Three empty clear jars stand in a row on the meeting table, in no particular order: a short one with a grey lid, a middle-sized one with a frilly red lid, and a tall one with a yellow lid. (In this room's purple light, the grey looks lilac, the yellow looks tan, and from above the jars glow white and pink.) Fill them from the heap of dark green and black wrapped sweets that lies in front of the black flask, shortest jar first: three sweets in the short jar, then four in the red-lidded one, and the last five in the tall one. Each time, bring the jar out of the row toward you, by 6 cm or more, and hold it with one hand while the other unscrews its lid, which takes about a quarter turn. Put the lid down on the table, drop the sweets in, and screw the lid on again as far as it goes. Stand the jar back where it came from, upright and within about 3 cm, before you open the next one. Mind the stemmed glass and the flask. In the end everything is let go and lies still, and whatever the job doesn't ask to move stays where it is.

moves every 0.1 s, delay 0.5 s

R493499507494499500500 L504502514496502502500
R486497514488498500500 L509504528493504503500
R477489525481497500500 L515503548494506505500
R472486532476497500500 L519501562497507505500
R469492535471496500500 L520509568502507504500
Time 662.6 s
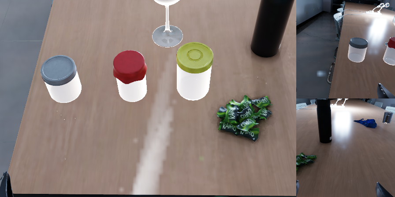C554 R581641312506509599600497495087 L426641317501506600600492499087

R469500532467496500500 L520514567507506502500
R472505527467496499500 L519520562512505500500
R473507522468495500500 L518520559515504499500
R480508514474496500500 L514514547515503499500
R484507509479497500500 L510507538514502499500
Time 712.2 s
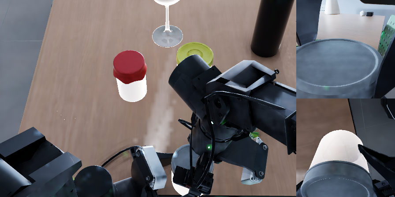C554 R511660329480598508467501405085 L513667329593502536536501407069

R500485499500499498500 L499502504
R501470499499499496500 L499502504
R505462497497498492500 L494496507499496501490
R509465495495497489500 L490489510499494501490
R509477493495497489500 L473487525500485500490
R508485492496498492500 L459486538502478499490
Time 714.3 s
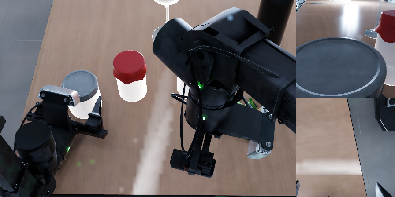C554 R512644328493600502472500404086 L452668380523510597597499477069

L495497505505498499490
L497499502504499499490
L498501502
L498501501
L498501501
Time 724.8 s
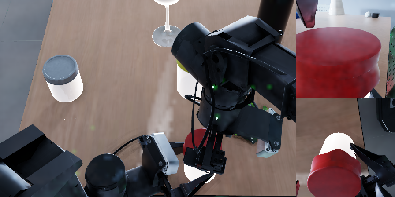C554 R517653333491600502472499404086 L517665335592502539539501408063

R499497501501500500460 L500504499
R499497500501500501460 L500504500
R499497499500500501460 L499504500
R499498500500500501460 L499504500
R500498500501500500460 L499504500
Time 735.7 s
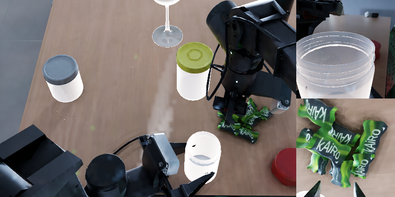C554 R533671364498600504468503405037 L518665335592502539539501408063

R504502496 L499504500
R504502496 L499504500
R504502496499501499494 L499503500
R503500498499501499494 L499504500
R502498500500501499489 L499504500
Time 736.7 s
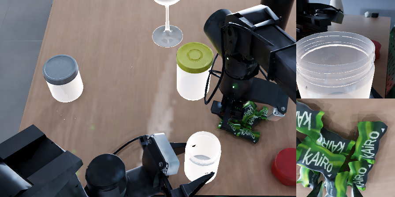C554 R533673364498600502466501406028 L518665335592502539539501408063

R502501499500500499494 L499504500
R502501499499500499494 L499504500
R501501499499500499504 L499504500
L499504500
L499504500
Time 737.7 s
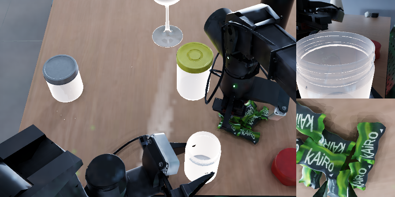C554 R533673363500600501466501406021 L518665335592502539539501408063

R500476500502497500500 L499504500
R500455500508488498500 L499503500
R500440500513480497500 L499503500
R497437499514478497500 L499504500
R496446497512479497500 L499504500
R493465489506482495500 L499504500
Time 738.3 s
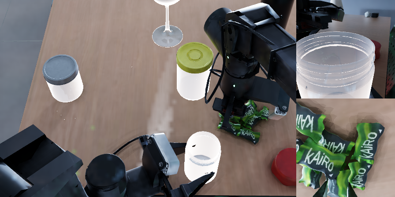C554 R534669363501600501468502405021 L518665335592502539539501408063

R489474482503483495500 L500504500
R479485467498481493500 L500504500
R473491455495480490500 L499504500
R470497449493479489500 L499504500
R472499450493480490500 L499503500
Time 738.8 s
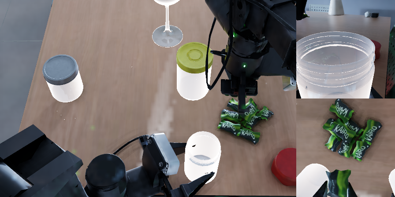C554 R533649362504599516494516401021 L518665335592502539539501408063

R480502463496485493500 L499504500
R486504473499488495500 L499504500
R491503485501493498500 L499504500
R494501494502496500500 L499504500
R496498500503498501500 L499504500
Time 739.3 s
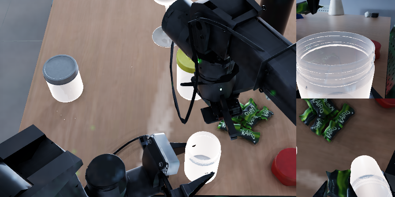C554 R520649340516598507529503404021 L518665335592502539539501408063

R497495501503498501500 L499504500
R497493502503499502500 L499504500
R498493501 L499504500
R498494501 L500503500
R498494501 L500504500
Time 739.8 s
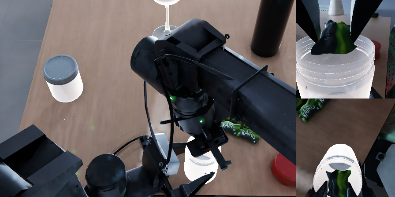C554 R517652334520598506537499407021 L518665335592502539539501408063

R498496501 L499504500
R499498501 L499504500
L499504500
L499504500
L499504500
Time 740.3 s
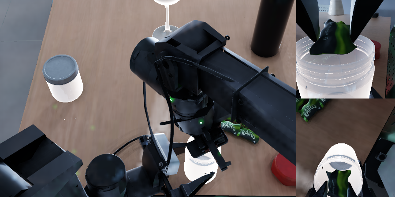C554 R516651334519598508537501407021 L518665335592502539539501408063

L499504500
R501502499499500500490 L499504500
R501503499 L499504500
R501502500500500500516 L499504500
R500501500500500500516 L499504500
R500500500500500500512 L499504500
L499504500
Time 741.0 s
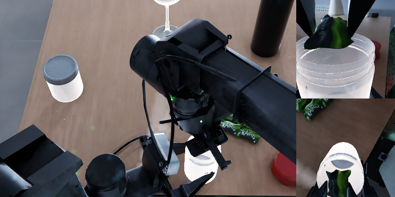C554 R516651334519598509537501407021 L518665335592502539539501408063

L499504500
L499504500
L499504500
R507495506500497500500 L499504500
R514490512500493500500 L499503500
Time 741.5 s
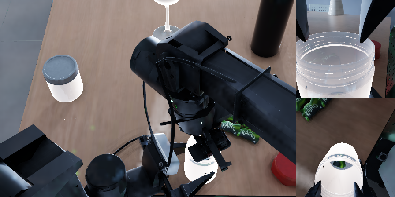C554 R516651334519598509538501407036 L518665335592502539539501408063

R531491528500482499500 L499504500
R543496540501473498500 L499504500
R548502546501468498500 L499504500
R546505546501466499500 L499503500
R534505536501470499500 L499504500
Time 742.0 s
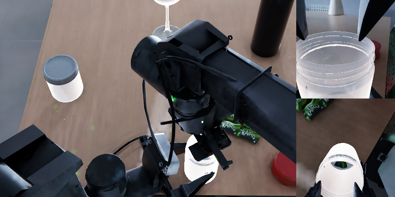C554 R520649337518598510544501410036 L518665335592502539539501408063

R524504528501475500500 L499504500
R512502517500483501500 L499504500
R507502512500489501500 L499504500
R501503507500494501500 L499504500
R498504504500497501500 L499504500
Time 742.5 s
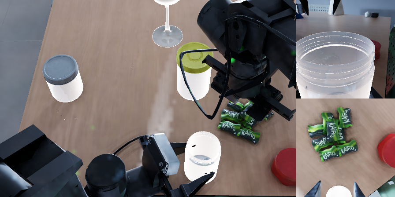C554 R541650354515598516574499433036 L518665335592502539539501408063

R497503502 L499503500
R497503502 L499503500
R497503502 L499504500
R497503501 L499504500
R498502501 L499504500
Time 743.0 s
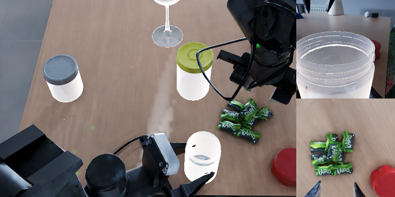C554 R545650358513597519584499446036 L518665335592502539539501408063

L499504500
L499504500
L499504500
L499503500
R508510505498508505500 L499504500
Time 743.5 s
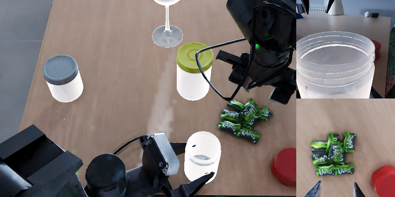C554 R545651359512598519584500446036 L518665335592502539539501408063

R516518510497515509500 L499504500
R524534515494522512505 L499504500
R524544516492524512505 L499504500
R514545511492518508500 L499504500
R506539506493511504500 L499504500
R499526503495505502500 L499503500
R500519502496503501500 L499504500
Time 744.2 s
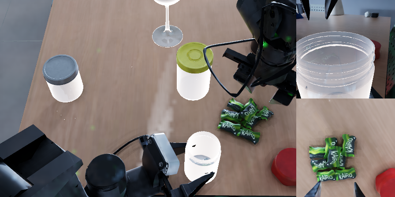C554 R551660362504599512573505431039 L518665335592502539539501408063

R501510502 L499504500
R501506501 L499504500
L499504500
L499503500
L499504500
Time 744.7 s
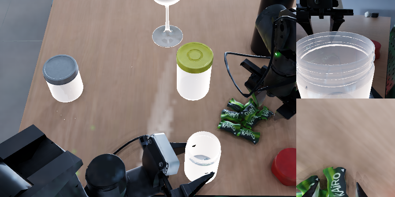C554 R554676364500600501563501422040 L518665335592502539539501408063

L499504500
R500500499499500500494 L499504500
R500500499499500500494 L499504500
R500500499499500500489 L499504500
R500499500500500500489 L499504500
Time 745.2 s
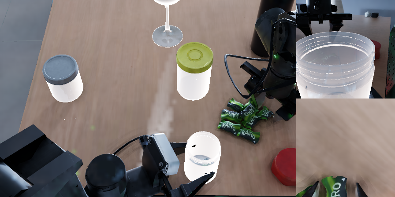C554 R554677365500600502562501422040 L518665335592502539539501408063

R500499500500500500489 L499504500
R500500500500500500489 L499503500
R500500500500500500489 L499503500
R500500500500500500489 L499504500
R500500500500500500494 L499504500
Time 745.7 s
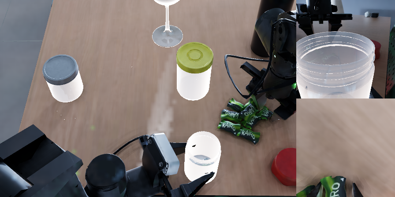C554 R554677364500600501562501422027 L518665335592502539539501408063

R500500500500500500494 L499503500
R500500500500500500494 L499504500
R500500500500500500504 L499504500
L500503500
L500503500
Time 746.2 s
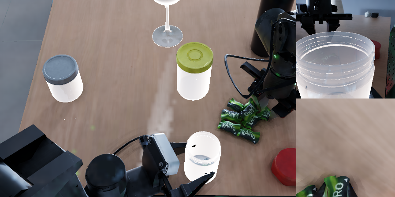C554 R554677364500600501562501422022 L518665335592502539539501408063

L499504500
L499504500
L499504500
L499504500
R499486499 L499504500
R498472498500498501500 L499504500
R491451491501494504500 L499504500
R485437484502490507500 L499504500
R474436476501488507500 L499504500
R467447470499488507500 L499503500
R457467460494489505500 L499504500
R452478455492491504500 L499504500
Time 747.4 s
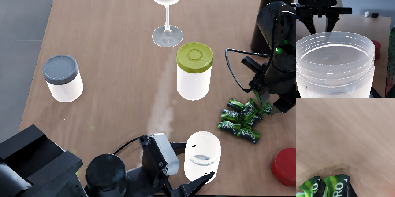C554 R553666363497600501564503424022 L518665335592502539539501408063

R449489453491493502500 L499504500
R449496454490495502500 L499504500
R460505463492497501500 L499504500
R470509472494498501500 L499504500
R482508485 L499503500
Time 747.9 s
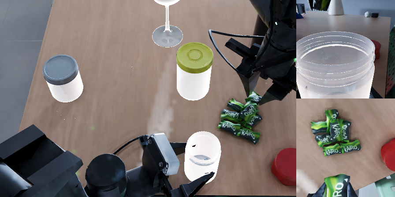C554 R534647349489599495576505435022 L518665335592502539539501408063

R489505493500499502500 L499504500
R494501497 L499504500
R497499499 L499504500
R498497500 L499503500
R499497500 L499503500
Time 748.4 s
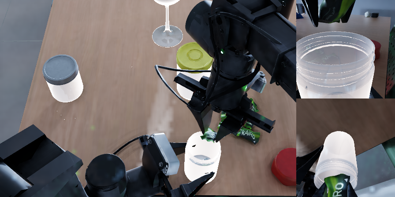C554 R519650335488598483579499439022 L518665335592502539539501408063

R499497499 L499504500
R499497499 L499504500
R499497500 L499504500
L499504500
L499504500
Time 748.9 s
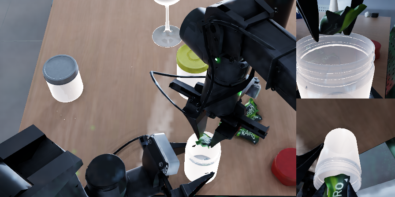C554 R518651335488598484579500439022 L518665335592502539539501408063

L499504500
L499504500
R499502499500500500490 L499504500
R499504499 L499504500
R499504500500500500515 L499503500
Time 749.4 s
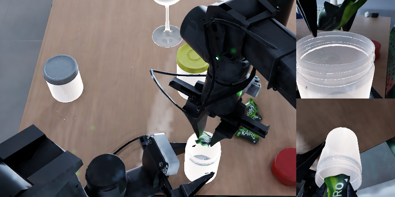C554 R518650335487598485579501439022 L518665335592502539539501408063

R499501501500501500515 L499503500
R500500501500501500512 L499504500
L499504500
L499504500
L499503500
L499504500
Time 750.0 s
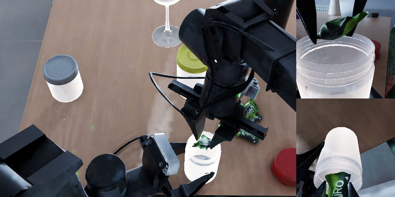C554 R518651335487598484580501439035 L518665335592502539539501408063

R506496506502498499500 L499504500
R512491511504496498500 L499504500
R526494525511488494500 L499503500
R540500537517481490500 L499504500
R544505543521478488500 L499504500
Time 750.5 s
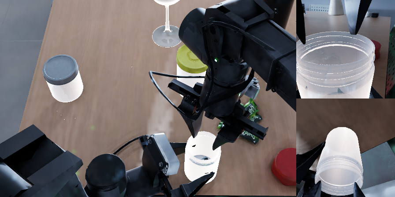C554 R517651335487598484579501439036 L518665335592502539539501408063

R541504543522477489500 L499504500
R531502537519481491500 L499503500
R524501531516484493500 L499503500
R515501521511489495500 L499504500
R510499515508493497500 L499504500
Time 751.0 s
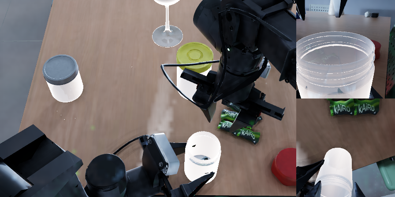C554 R530650345497600499589502454036 L518665335592502539539501408063

R505498509505496498500 L499503500
R503498505503498499500 L499504500
R502498503 L499504500
R501498503 L499504500
R501497503 L499504500
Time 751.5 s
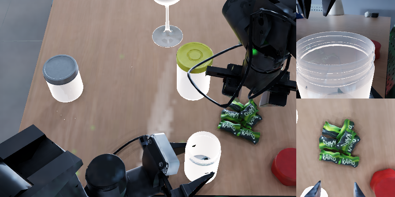C554 R540652356504598519597501474036 L518665335592502539539501408063

R501497503 L499503500
R502498503 L499503500
R501498502 L499504500
L499504500
L499504500
L499503500
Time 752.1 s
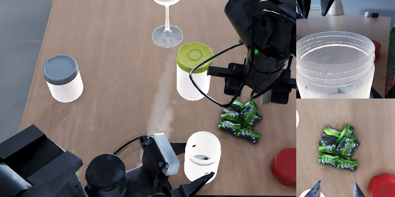C554 R541652357505598520597500475036 L518665335592502539539501408063

R502508505497508503500 L499503500
R504517510494517507500 L499504500
R505534512490524509500 L499504500
R506546511486526508500 L499504500
R502543506487519505500 L499504500
R500537501489512503500 L499504500
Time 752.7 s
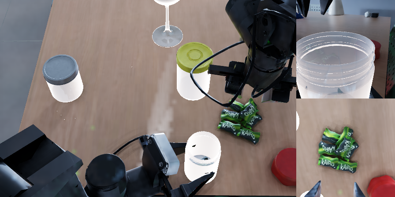C554 R541651358505598521597501474036 L518665335592502539539501408063

R498526498493506501500 L499504500
R499522498494503501500 L499503500
R499515498496501500500 L499503500
R499512498497501500500 L499504500
R499507498 L499504500
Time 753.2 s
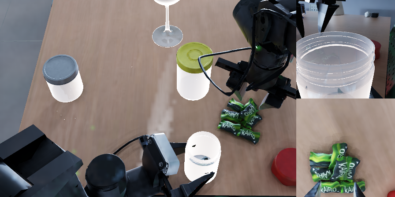C554 R544668363500600505584503445036 L518665335592502539539501408063

R499505498 L499504500
R499505498 L499503500
R499505498 L499503500
R499505498498501501494 L499504500
R499505498498501501494 L499504500
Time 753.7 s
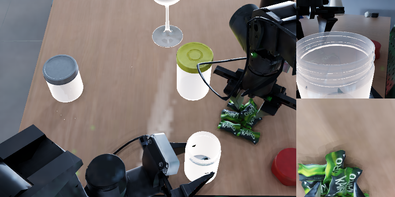C554 R544672363501600502583501444036 L518665335592502539539501408063

R499503498498501501489 L499504500
R500501498499500500489 L499504500
R500500498499500500489 L499503500
R500501499499500500489 L499503500
R501501499499500500489 L499504500
R501501499500500500490 L499504500
R501501499500500500490 L499504500
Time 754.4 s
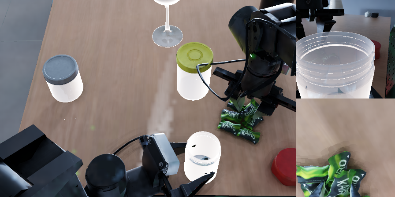C554 R543673363500600501583501444023 L518665335592502539539501408063

R500501499500500500494 L499503500
R500501499499500500494 L499504500
R501501499499500500494 L499504500
R501501499500500500504 L499504500
L499504500
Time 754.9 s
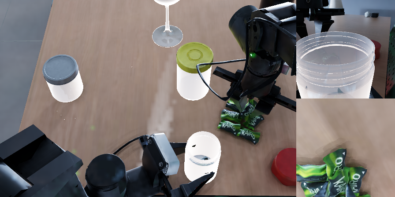C554 R543673363500600501583501444018 L518665335592502539539501408063

L499503500
L499503500
L499504500
L499504500
L499504500
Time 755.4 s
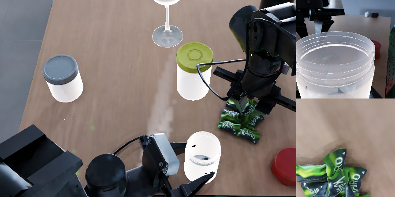C554 R543673363500600502583501444018 L518665335592502539539501408063

R500489499 L499504500
R499477498500499500500 L499504500
R494457492503495500500 L499504500
R488443486506492501500 L499503500
R479441477507490502500 L499504500
R474447473506491502500 L499504500
R469465464501492500500 L499503500
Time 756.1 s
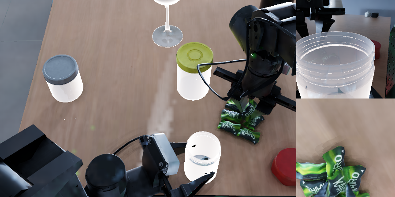C554 R543669362500600500583500444018 L518665335592502539539501408063

R464477457499493499500 L499503500
R463488455498495498500 L499504500
R464495458498496499500 L499504500
R473502469498498499500 L499503500
R480505478 L499504500
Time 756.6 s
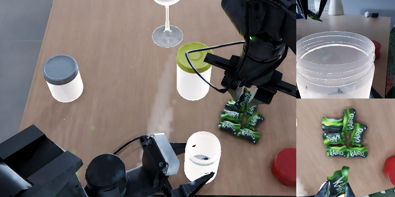C554 R532649350498600505590504456018 L518665335592502539539501408063

R487504488 L499504500
R491501495503500502500 L499503500
R494498501503500502500 L499503500
R496496502503500502500 L499504500
R497495503 L499504500
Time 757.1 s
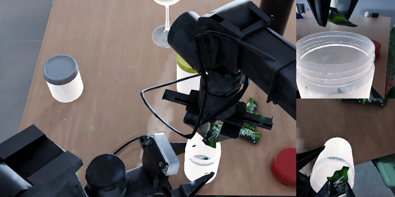C554 R519650333501600498592498462018 L518665335592502539539501408063

R498494502 L499504500
R498494502 L499504500
R498494502 L499504500
R498496502 L499504500
R499498501 L499504500
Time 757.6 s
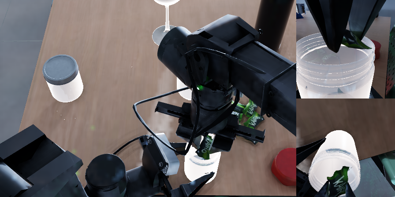C554 R517652332501600499592499462018 L518665335592502539539501408063

R499498501 L499503500
L499503500
L499504500
L499504500
L499504500
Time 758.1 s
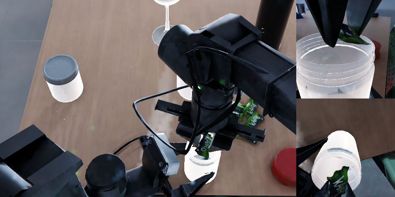C554 R517651332500600501592501461018 L518665335592502539539501408063

R501502501500500500490 L499503500
R501504501 L499503500
R501504501500500499519 L499504500
R501502501500500499519 L499504500
R501502501500500499514 L499504500
R501502500 L499504500
R501502500 L499504500
R501502500 L499504500
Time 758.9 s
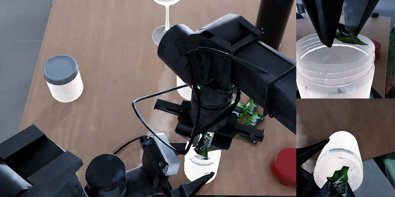C554 R517651332499600501592501462028 L518665335592502539539501408063

R501502499 L499503500
R508497505500493500500 L499503500
R516491511502486500500 L499504500
R531492524506468500500 L499504500
R542495533510452500500 L499504500
